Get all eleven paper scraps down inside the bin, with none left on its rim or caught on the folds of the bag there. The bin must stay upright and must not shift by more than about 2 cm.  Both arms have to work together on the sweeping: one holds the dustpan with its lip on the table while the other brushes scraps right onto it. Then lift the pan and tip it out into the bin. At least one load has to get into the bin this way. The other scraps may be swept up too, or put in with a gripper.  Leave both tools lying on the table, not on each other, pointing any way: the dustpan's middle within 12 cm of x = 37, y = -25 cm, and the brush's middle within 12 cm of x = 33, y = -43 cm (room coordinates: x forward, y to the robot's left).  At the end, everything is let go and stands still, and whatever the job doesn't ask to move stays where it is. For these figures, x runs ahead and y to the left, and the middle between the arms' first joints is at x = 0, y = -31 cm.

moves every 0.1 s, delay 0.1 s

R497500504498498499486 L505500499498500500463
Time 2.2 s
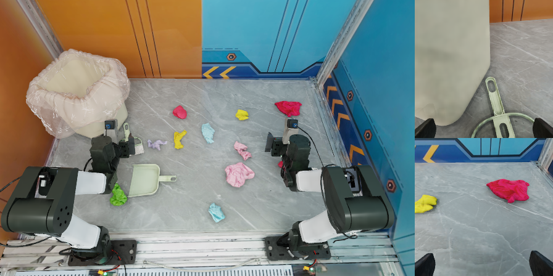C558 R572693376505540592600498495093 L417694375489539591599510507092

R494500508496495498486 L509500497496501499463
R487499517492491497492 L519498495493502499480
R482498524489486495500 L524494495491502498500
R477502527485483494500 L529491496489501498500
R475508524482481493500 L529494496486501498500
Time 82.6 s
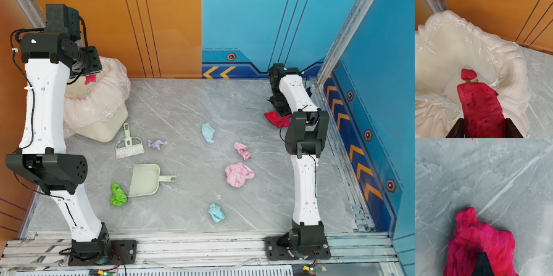C558 R584705406537593506525497403000 L410630395481576562595499530039

L466502518502500501500
L467509519501500500500
L472513518500500500500
L477516516
L482512514500501500500
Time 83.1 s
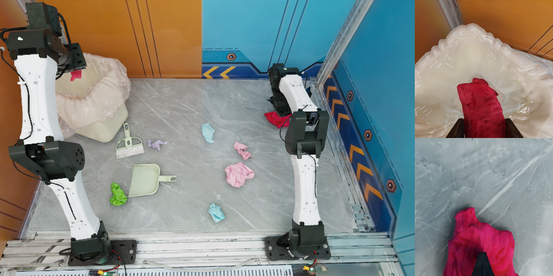C558 R584705406537593506525496403000 L396633402479576562594499534039

L490509510501501500500
L495508508502501500500
L498509505501501500500
L499503502502501500500
L499491501505500500500
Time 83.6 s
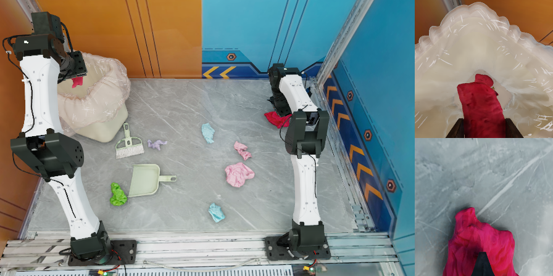C558 R584705406537593506525496403000 L392645405480581555594500535039

L499487501506500500500
L499487499506500501500
L499488499507500501500
L499488498507500501500
L498482500508500501540
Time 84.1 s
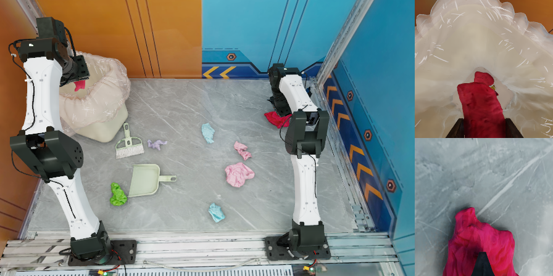C558 R584705406537593506525496403000 L392650405480583553594500535039

L498476501509500501540
L499475500508500501537
L499477499507500501515
L499477498507500501508
L499477498507500501500
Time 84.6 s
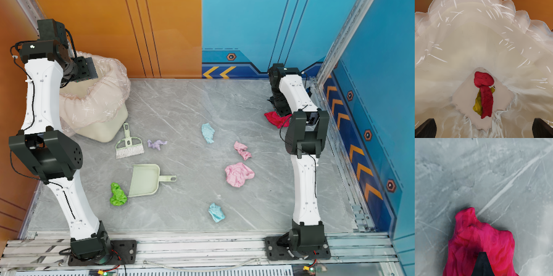C558 R584705406537593506525496403000 L392651405480582553594500535092

L499478499507500501500
L499483499505500500500
L498493500
L498502501
L499505502
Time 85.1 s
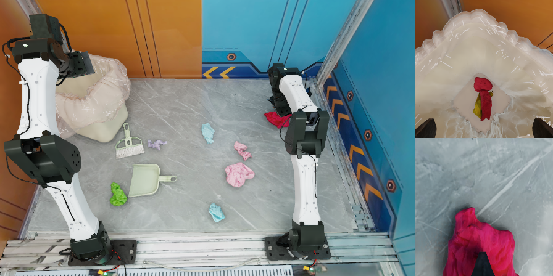C558 R584705406537593506525496403000 L391644405480578559594498535092

L500505502
L501505502
L501504502
L500504502
L500504502
L500505501
L500507501
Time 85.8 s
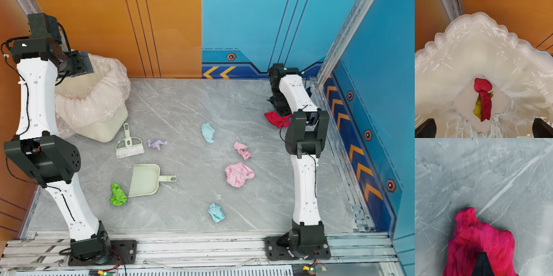C558 R584705406537593506525496403000 L391643405480578560594498535092

L500507501
L501507501
L501505500
L501503500
hold
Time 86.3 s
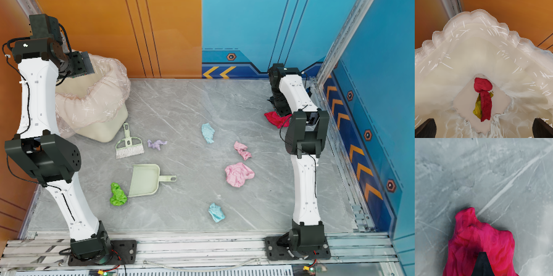C558 R584705406537593506525496403000 L391644405480578559594498535092

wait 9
R500492500500500500490 L507496498500501501500
R500485499 L516491498500503501500
R500482499 L528485495500505502500
R500484497 L537478494501507503500
R500489495 L537476493502506503500
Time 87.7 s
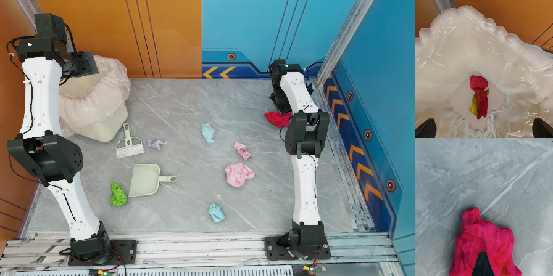C558 R584701407537593508525499403000 L397643405482579559595498531092

R499491494 L536478490501505504500
R499491494498500500500 L535481487501505504500
R499489495499501499500 L535482486501504504500
R499494496500501499540 L537483484501505504489
R499497498502502498540 L537482482501504503489
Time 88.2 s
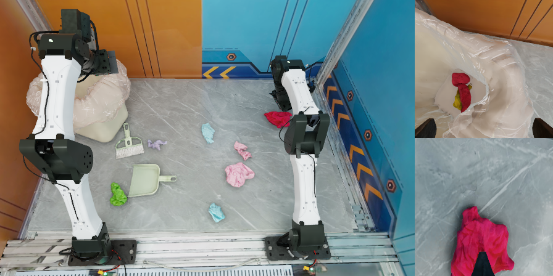C558 R584696407537593508525498403007 L415641404487579559598502519090

R499502498502502498540 L535481481501504503493
R498499500504501499540 L535483480502504503500
R497490505507501499540 L535485481502504503500
R497484508509501499527 L533487481502504502500
R497482508510501498511 L532492484502503502500
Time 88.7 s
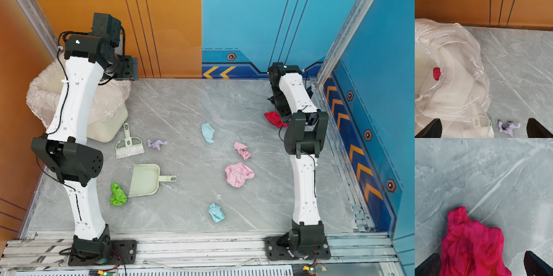C558 R584703404539592503523493403085 L433642401491582557600505508081

R497485506509501498500 L531498485501503501500
R498486505508501499500 L529500487502503501500
R498484507508501499500 L529501490503504500500
R499482506508500499500 L529502492504504500500
R499481505507500499500 L528500495504504499500
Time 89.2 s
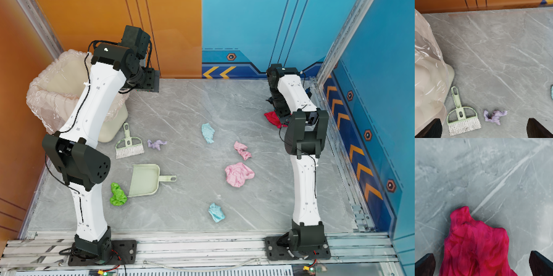C558 R584704405540591506522496403092 L448651396495586551600507498081

R499481504506500500500 L528502496504504499500
R498480505506500500500 L528505497504504498500
R498482504505500500500 L527511497503504498500
R499488502503500500500 L528513497502504498500
R499496500 L530512499503505497500
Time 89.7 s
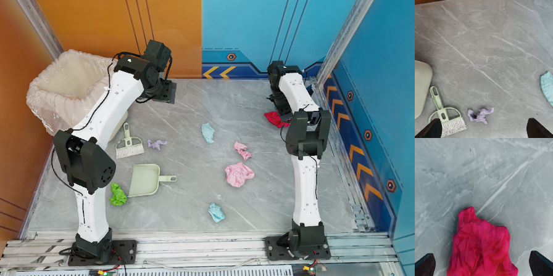C558 R584700406540591510522501402092 L460661393499588548599508489081

R500502499 L531513499502505497500
R500504498 L531520499501505497500
R500504499 L532524499500505497500
R500504499 L532530499499505498500
R500504499 L532532499498506498500
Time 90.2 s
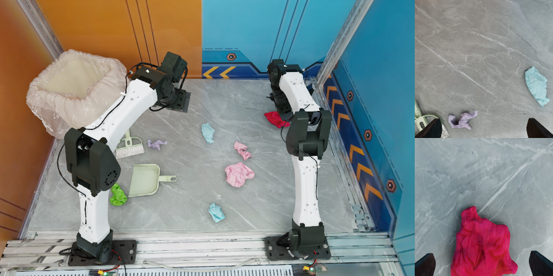C558 R584699406540591511522502402092 L472670391504588547598506481081

R500503500 L532532499498506498500
R500503500 L531530499499506497500
R500503500 L531530499499506497500
R500503500 L532531498498507498500
R500503500 L532530498498507498500
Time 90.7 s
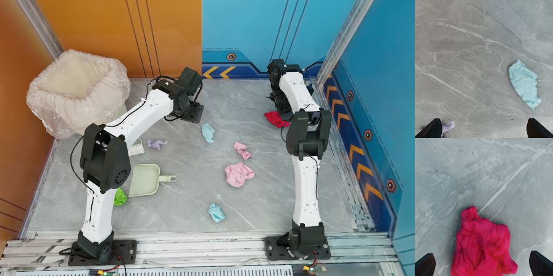C558 R584699406540591511522502402092 L483683390508590543596504472081

R500503500 L529530497498506498500
R500503500 L525525498499506498500
R500503500 L521520499500505498500
R500503500 L517517499500504498500
R500504499 L514515499500504499500
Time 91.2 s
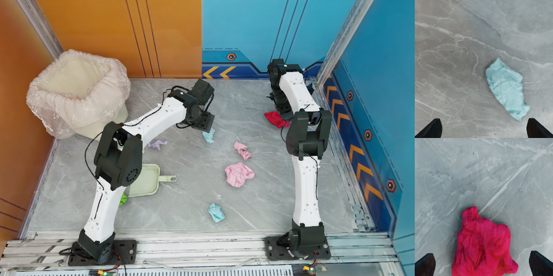C558 R584698406540591511522503402092 L493695389512591539594502466081

R500504499 L510510499500503499500
R501503499 L508509499
R500503499 L507508499500503500500
L507509498
L507510497499503500500
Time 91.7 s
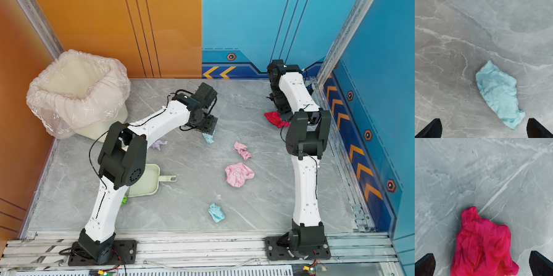C558 R584699406540591511522502402092 L496698389514591539593501464081

L508510497499503500500
L507509498499503500500
L506508498
L504505498
L503501499
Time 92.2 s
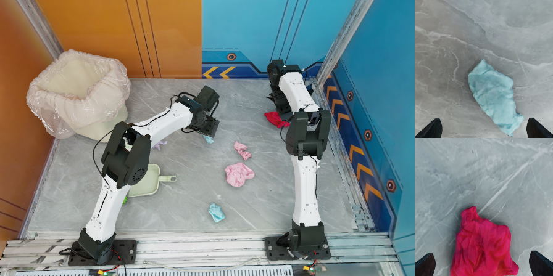C558 R584699406540591511522502402092 L498702388515592537593500463081

L503499499
L502499499
L502500499
L502500499
hold
hold
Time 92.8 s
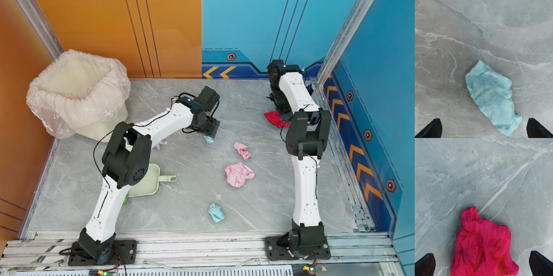C558 R584699406540591511522502402092 L498702388515592537592500462081

hold
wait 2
R500508499 L502500503500501500500
R500516499499499501500 L505500506500502500500
R501524500 L510505512500504499500
R500523505 L513508517501504499500
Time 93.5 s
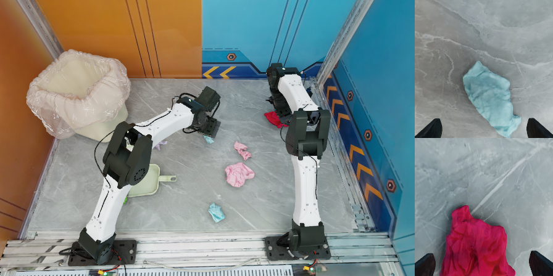C558 R584703404541591507522498402092 L500703389516592537592500460081

R498515508504499502500 L509507512500503500500
R498510509504499502500 L505510507
R498508508504499502500 L502509504
R498508506503499502500 L502509504501501499500
R498509504 L502510505
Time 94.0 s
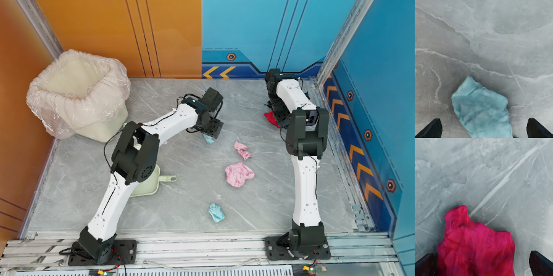C558 R584710405540591508522499402092 L503708391517592536590500457081

R498505505 L502510504
R498504505 L501511503
R498505505 L501511503
R498506504 L500512502
R498507503 L500512502
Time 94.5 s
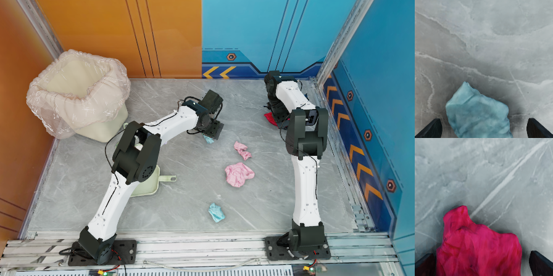C558 R584712405540591509522500402092 L503711392518591537590500456081

R498507502 L499510501
R498506502 L499506502
R498505502 L499505501
R498505501 L498505500
R498505501 L499506500
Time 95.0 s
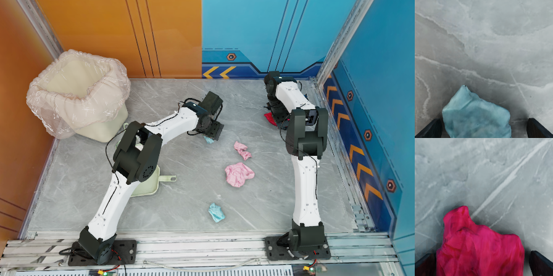C558 R584712405540591510522501402092 L504712393519591537590500456081

R498505501 L498505500
R498505501 L499505499
R498505501 L499505499
R499505501 L499505499
R499504501 L498505499
R498504501 L498505499
R499504501 L499505499
R499504501 L498505499
R499504501 L498505499
R499505501500499501495 L498505499499500501495
R499505501500499501495 L498505499499500501495
R499505501500499502494 L499505498498500501494
R498505501500500502494 L498505498498500501494
